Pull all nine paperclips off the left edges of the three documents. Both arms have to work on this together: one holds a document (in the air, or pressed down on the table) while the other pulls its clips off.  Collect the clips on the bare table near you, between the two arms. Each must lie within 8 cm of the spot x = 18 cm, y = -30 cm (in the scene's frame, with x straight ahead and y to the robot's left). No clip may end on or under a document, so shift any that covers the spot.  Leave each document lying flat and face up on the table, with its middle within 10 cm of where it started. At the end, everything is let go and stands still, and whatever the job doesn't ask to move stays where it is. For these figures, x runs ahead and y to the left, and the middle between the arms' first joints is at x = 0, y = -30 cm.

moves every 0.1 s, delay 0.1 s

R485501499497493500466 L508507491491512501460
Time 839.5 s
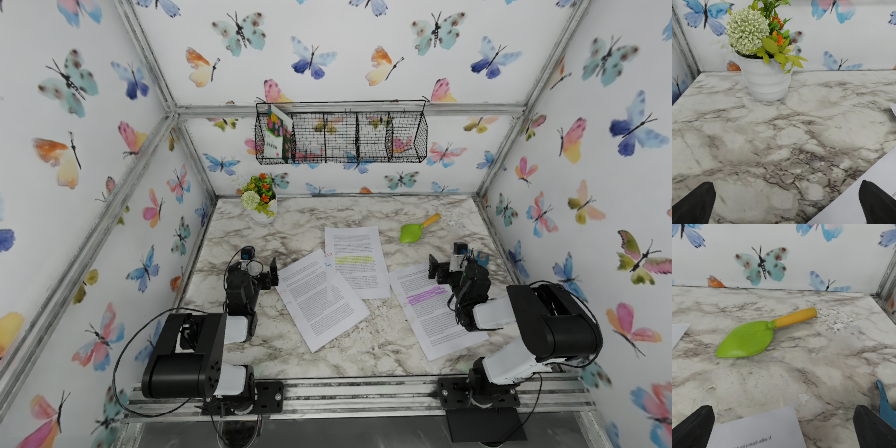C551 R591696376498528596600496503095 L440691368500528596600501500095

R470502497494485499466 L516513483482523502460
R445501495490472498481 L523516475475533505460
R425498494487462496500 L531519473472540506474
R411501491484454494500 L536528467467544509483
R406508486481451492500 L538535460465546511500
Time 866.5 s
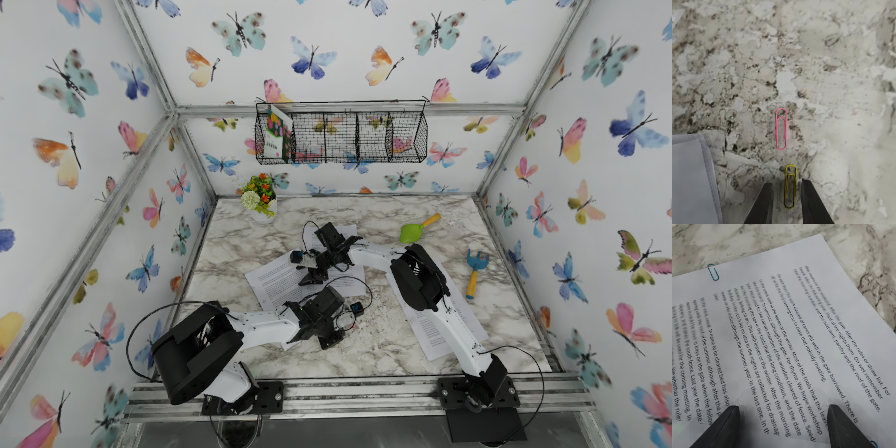C551 R470717367423563487481497598060 L505716322546587516536498407020

R506513500500501495500 L500501502
R506513500500501495500
R506513500500501495500
R506513500500501495500
R506513500500501495500
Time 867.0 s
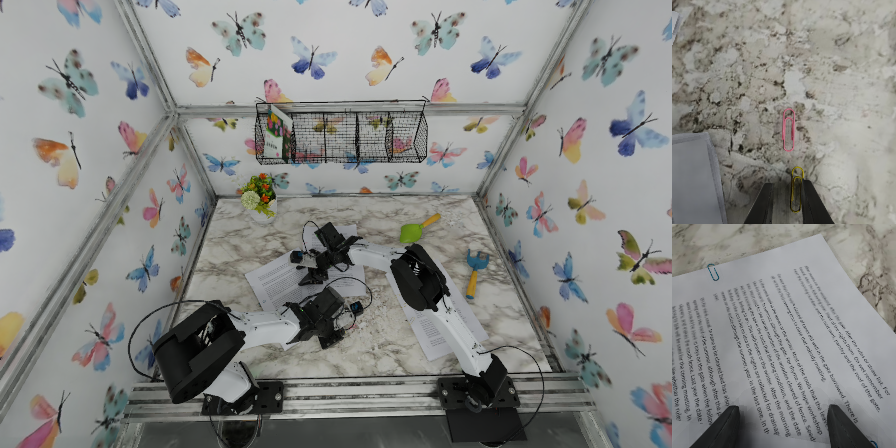C551 R470717367423563487481497598060 L505716322546587517537499407020

R507513500500501495500
R506513500500501495500
R506513500500501495500
R506513500500501495500
R506513500500501495500
R506513500500501495500
R506513500500501495500
R506513500500501495500
R506513500500501495500 L490482503500500500513
R507514500500502495500 L480463507500500500513
R506513500500501495500 L455464518500497500507
R507513500500501495500 L437471528501494499500
R506513500500501494500 L421492528499494501500
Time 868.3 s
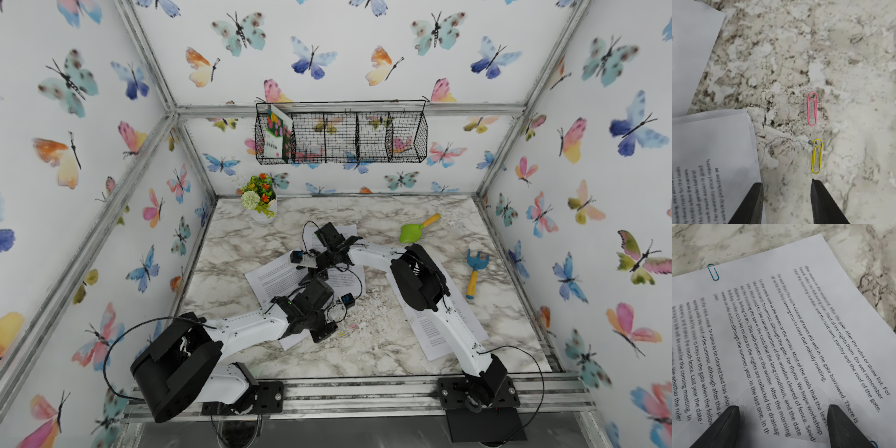C551 R470717367423563487481497598060 L494707329545586523545500411033

R506513500500501495500 L417505522497496502500
R506513500500501495500 L419507518497499501500
R506513500500501495500 L424503519499500499500
R507513500500502494500 L433500519500502498500
R507513500500502494500 L442494522503504497500
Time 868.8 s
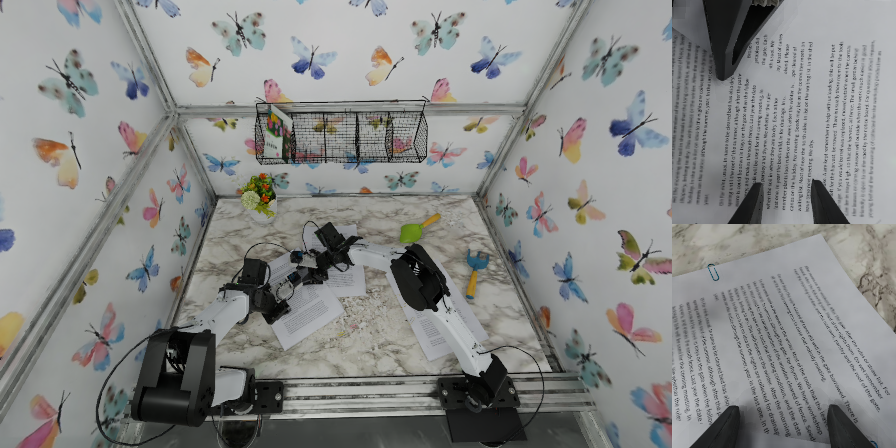C551 R470717367423563487481497598060 L456711340537589526563496422033

R506513500500501495500 L461494519504506497500
R506513500500501495500 L476496513504507497500
R506513500500501495500 L491502506503508497500
R506513500500501495500 L497504504502506497500
R506513500500501495500 L498506504502504498500
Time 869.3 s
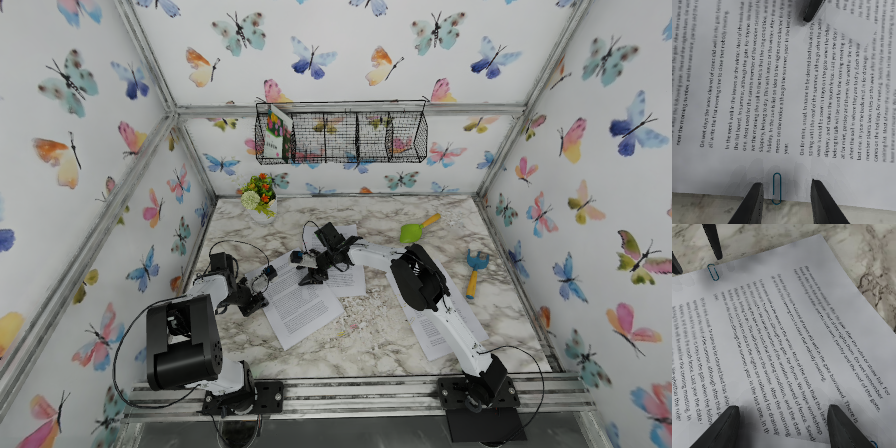C551 R470717367423563487481497598060 L444713344538589526561496421033

R506513500500501494500 L499506506503503498500
R506513500500501495500 L500505505503502498500
R506513500500501495500 L501505503503502497500
R506513500500501495500 L501504501502501497500
R506513500500501495500 L502504500502501497500
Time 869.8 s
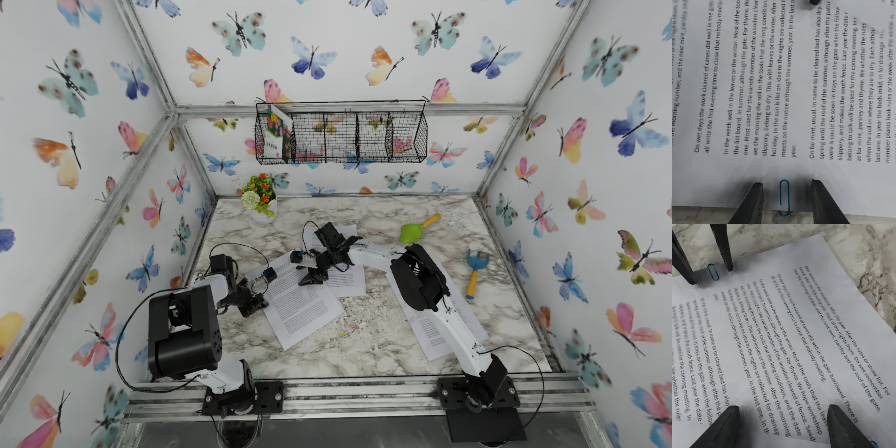C551 R470717367423563487481497598060 L443717345538589526560498420033

R506513500500501495500 L501505498502501497500
R506513500500501495500 L501506496501501497500
R506513500500501495500 L502505496
R506513500500501495500 L502505496
R506514500500501495500 L501505496
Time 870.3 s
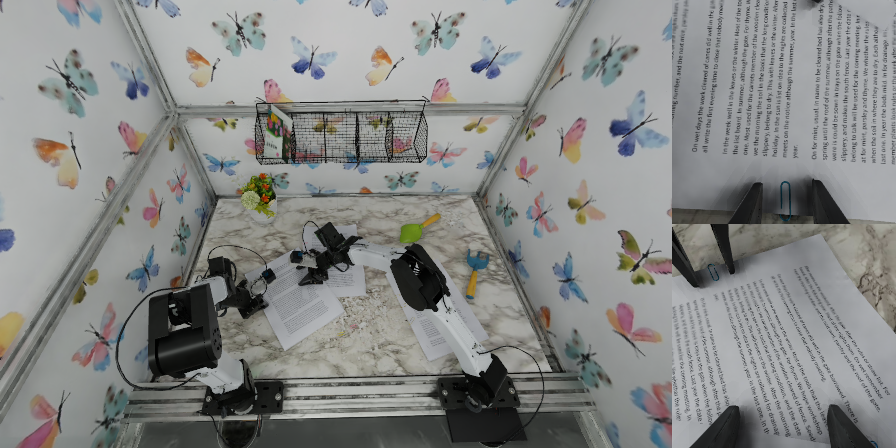C551 R470717367423563487481497598060 L443717345540587528560498420033

R506513500500501495500 L500505496
R506513500500501495500 L500505496
R506513500500501495500 L501505496
R506513500500501495500 L501505496
R506513500500501495500 L501505496
R506513500500501495500 L500505496
R506514500500501495500 L501505496
R506513500500501495500 L501505496
R506513500500501495500 L501505496
R506513500500501495500 L500505496
R506513500500501495500 L500505496500501500467
R506513500500501495500 L500505496500501500467
R506513500500501495500 L498505498500501501486
R506514500500501494500 L499506494498501501495
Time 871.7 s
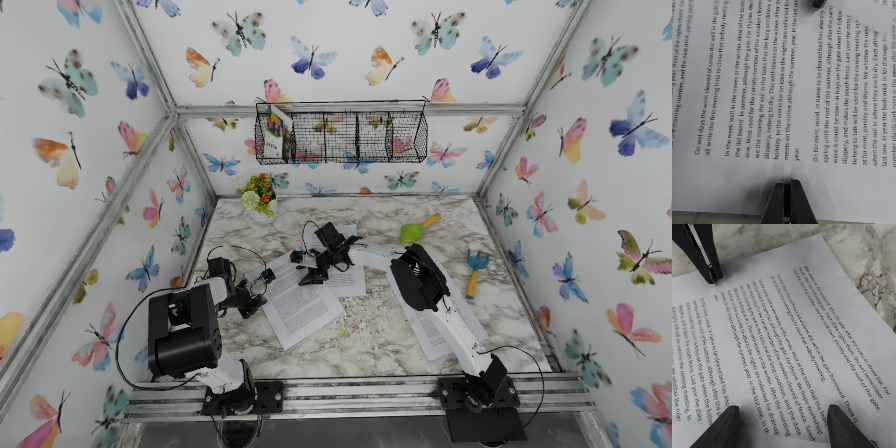C551 R470717367423563487481497598060 L443717346541586530560499420006

R506514500500501495500 L499506494498501501495
R506513500500501495500 L500506494498501501495
R506513500501501495500 L498499496
R506513500501501495500 L497492498
R506513500501501495500 L493492494
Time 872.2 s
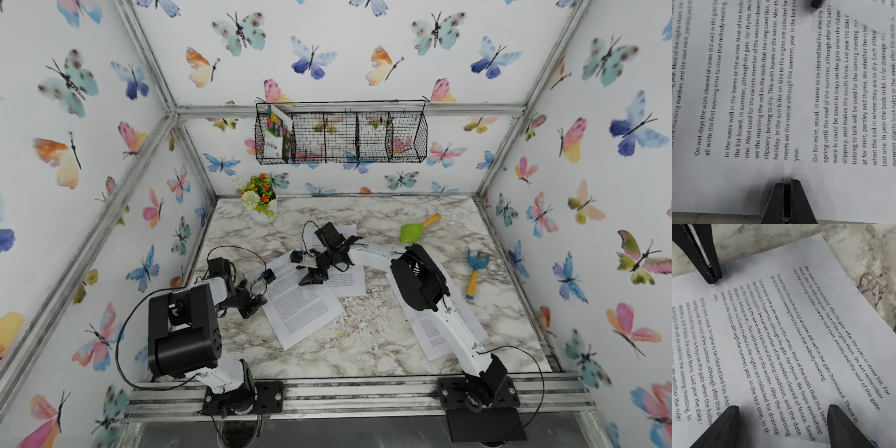C551 R470717367423563487481497598060 L443717346541586529559499419006

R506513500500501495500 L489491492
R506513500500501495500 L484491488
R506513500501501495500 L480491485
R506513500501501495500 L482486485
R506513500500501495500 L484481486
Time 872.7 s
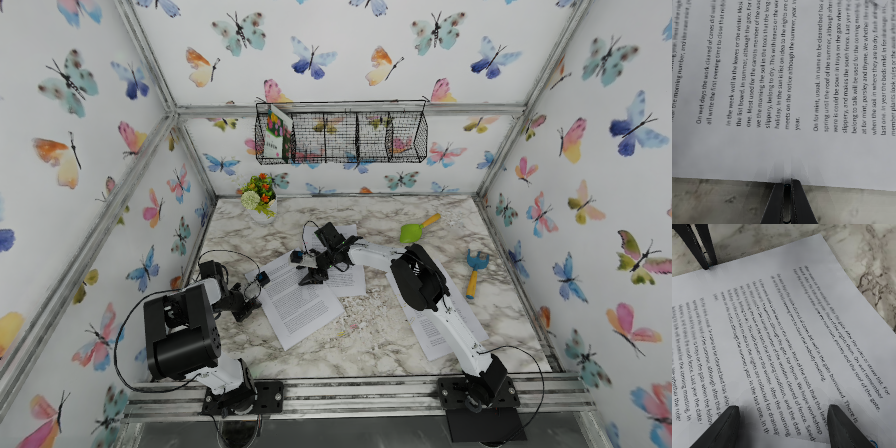C551 R470717367423563487481497598060 L438717341540587528560497420006

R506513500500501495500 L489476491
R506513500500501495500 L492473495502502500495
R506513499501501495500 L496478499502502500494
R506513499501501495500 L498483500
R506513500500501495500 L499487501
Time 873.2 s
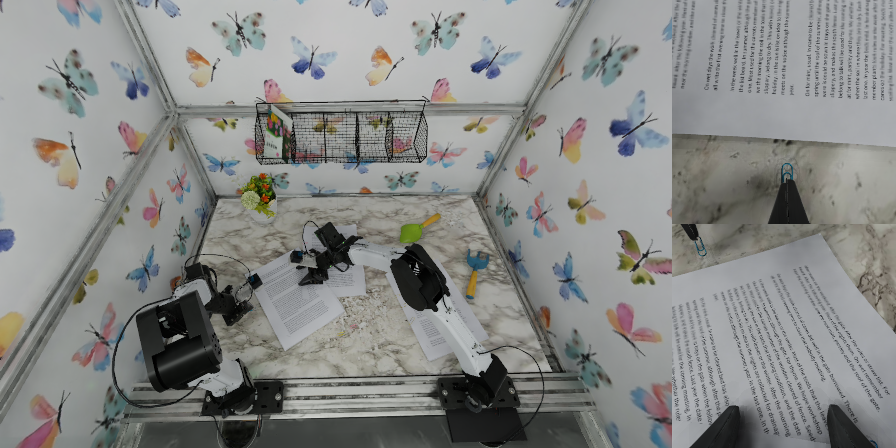C551 R470717367423563487481497598060 L435713338540588526559497419000

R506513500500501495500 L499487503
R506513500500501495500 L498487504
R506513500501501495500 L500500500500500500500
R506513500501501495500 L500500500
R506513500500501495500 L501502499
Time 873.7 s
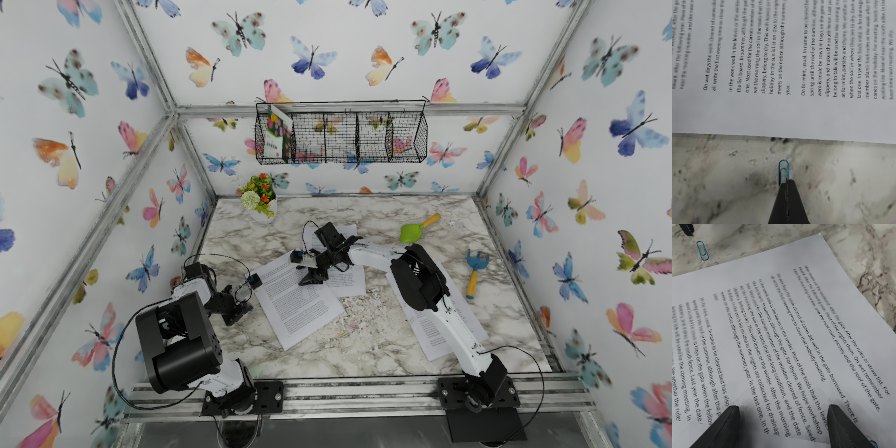C551 R470717367423563487481497598060 L435713338540588526559497419000

R506513500500501495500 L501502499
R506513500500501495500 L502505500501499500530
R506513500500501495500 L503509502502498499530
R506513499501501495500 L504513502502498499520
R506513500501501495500 L503514502
R506513500500501495500 L502514502
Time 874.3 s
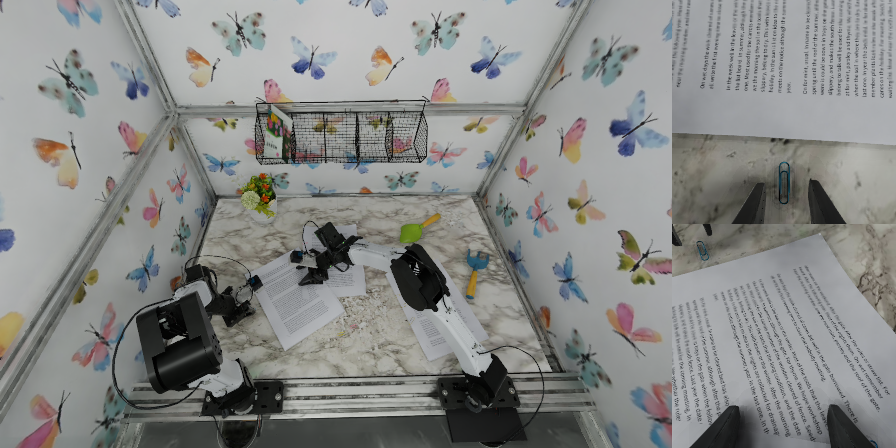C551 R470717367423563487481497598060 L435715338540588527559499419030

R506513500500501495500 L502513501
R506513500500501495500 L502512498
R506513500500501495500 L503512496
R506513500500501495500 L503510496
R506513499500501495500 L503507497
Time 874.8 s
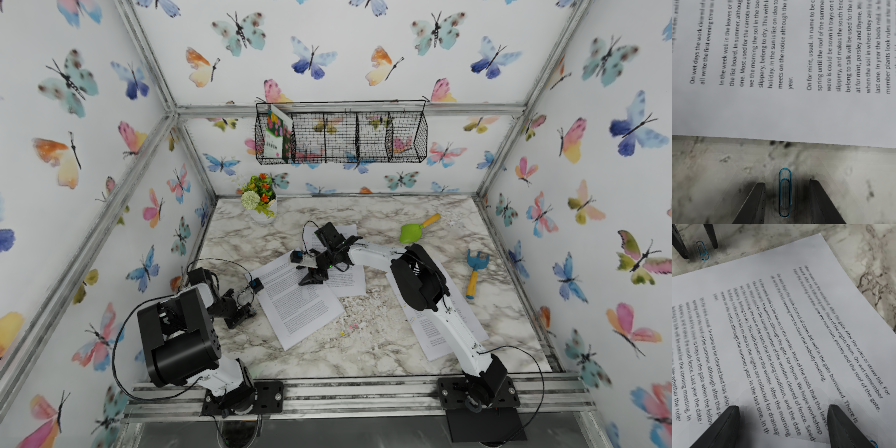C551 R470717367423563487481497598060 L435718338540587529559500419030

R506513500500501495500 L504508496
R506513500500501495500 L504508496
R506513500500501495500 L503508496
R506513499500501495500 L503508496
R506513499500501495500 L503508495
R506513500500501495500 L503508495
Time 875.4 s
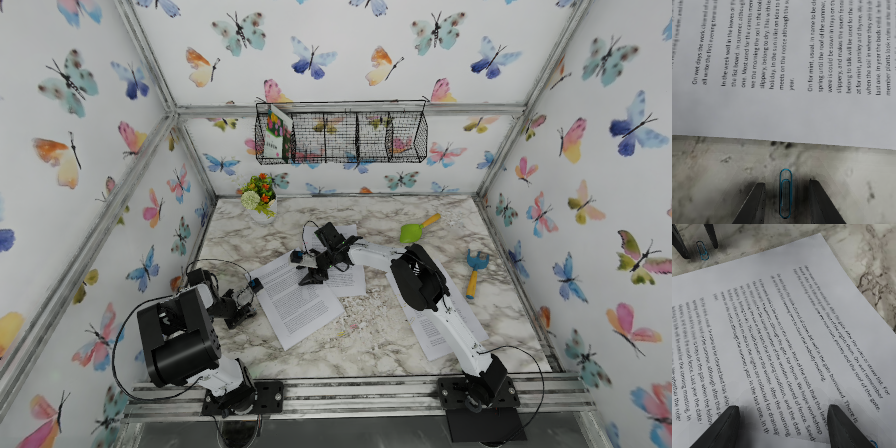C551 R470717367423563487481497598060 L435718338540587530560500420030

R506513500500501495500 L503508495497500499500
R506513500500501495500 L503508495497500499500
R506513499500501495500 L503508495497500499500
R506513499500501495500 L502508495497499499500
R506513500501501495500 L502508495497499500500
R506513500500501495500 L502508495497499500470
R506513499500501495500 L502508495497500500470
R506513499500501495500 L500508496497500501489
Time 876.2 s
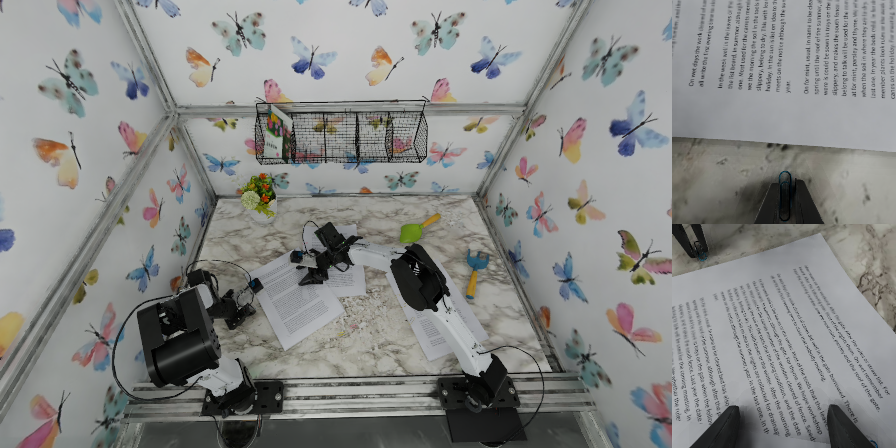C551 R470717367423563487481497598060 L435718338542586529560498420006

R506513500500501495500 L499507497498500501495
R506513500500501495500 L499507497498500501495
R506513499500501495500 L499507497497499501495
R506513499500501495500 L497501498497499501495
R506513500500501495500 L496494500
R506513499500501495500 L496489500
R506513499500501495500 L497484501
R506513499500501495500 L499481501
R506513500500501495500 L500478501
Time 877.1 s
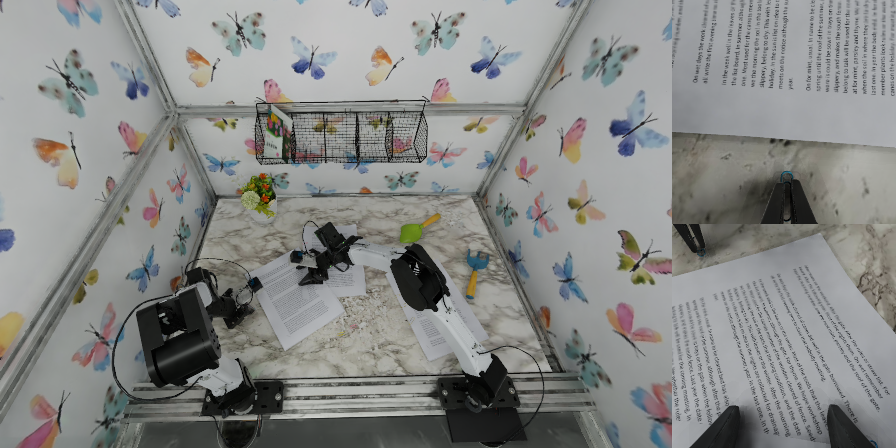C551 R470717367423563487481497598060 L434716338541587527560497420006

R506513499500501495500 L500481501
R506513500500501495500 L500485501
R506513499500501495500 L501489501
R506513499500501495500 L501490502
R506513500500501495500 L500490503
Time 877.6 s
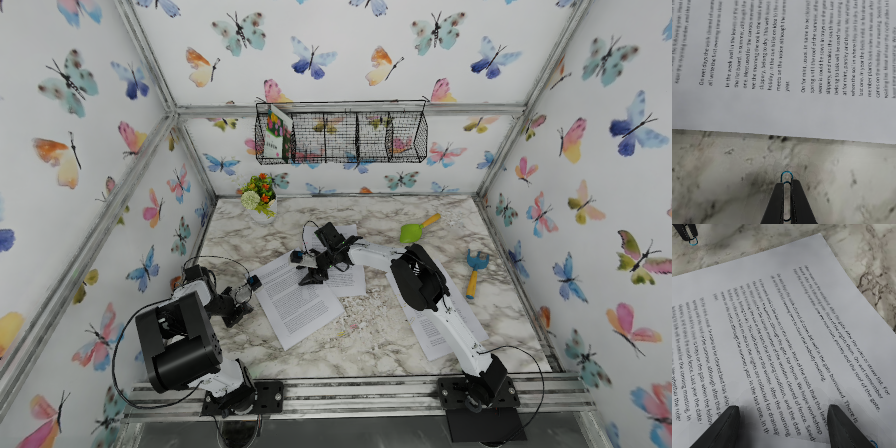C551 R470717367423563487481497598060 L435714337541587526560496420006

R506513500500501495500 L499490503
R506513499500501495500 L499491504
R506513500500501495500 L500494502
R506513500500501495500 L501498500
R506513500500501495500
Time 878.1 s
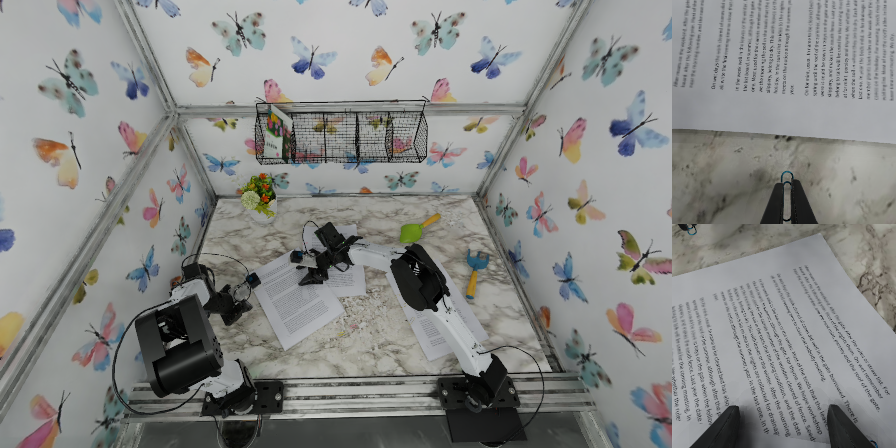C551 R470717367423563487481497598060 L434711338540587527560498420007

R506513499500501495500
R506513499500501495500
R506513499500501495500
R504506500500501495500 L517489499501502500494
R502499500500501495500 L533478497501504500494
R502489500500501495500 L559481493501506500494
R502480500500501496500 L576493488498506499494
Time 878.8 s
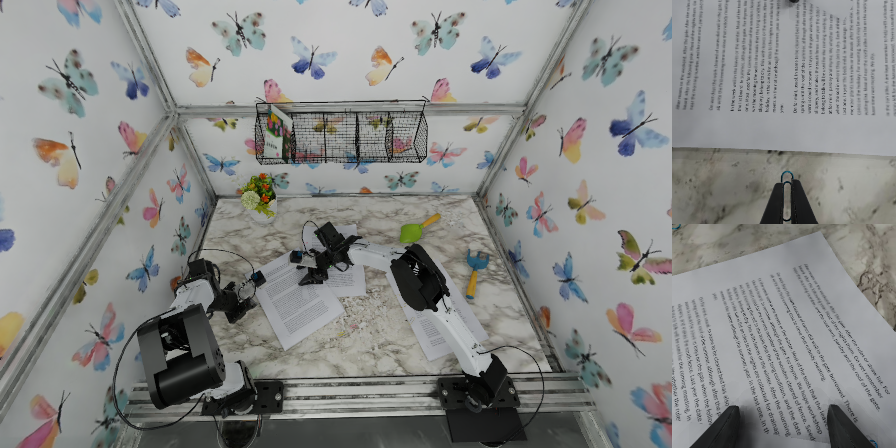C551 R470717367425565488482497598060 L443705339541586529554503416007

R502468500 L584508483495504499494
R500457500 L582513487495501500494
R498445500 L578511496498498501494
R495434501502499505500 L578508502501496501494
R499428505502512501500 L579507505502495500494
